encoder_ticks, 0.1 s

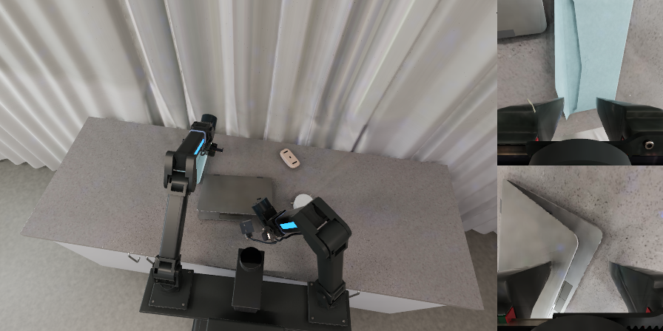R joints 43 110 40 5 9 -73, 276 -32 62, 41 16 -90, -81 -38 -44, 73. L joints -3 151 124 -49 -16 2, 553 264 83, 24 25 -94, 3 96 27, 41. Camera -129 14 1128, 52 3 -86, 9 -100 2
2538,3300,2504,2110,2152,1214,73,2010,3762,3459,1491,1867,2075,41

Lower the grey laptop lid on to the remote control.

2538,3304,2501,2115,2154,1217,72,2006,3762,3459,1488,1868,2074,40
